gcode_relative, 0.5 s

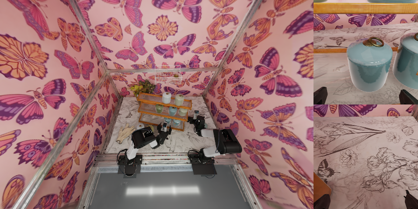R 374 -311 80, 89 -7 -44, -7 -100 2, 94. L 286 -12 70, 94 -30 -18, -31 -95 -2, 93. Camera -114 70 893, 63 0 -77, -1 -100 -1

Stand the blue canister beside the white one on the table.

T2 G91 G1 X2.7 Y-2.2 Z-4.4 A0.0 B0.1 C-0.3 S94.4
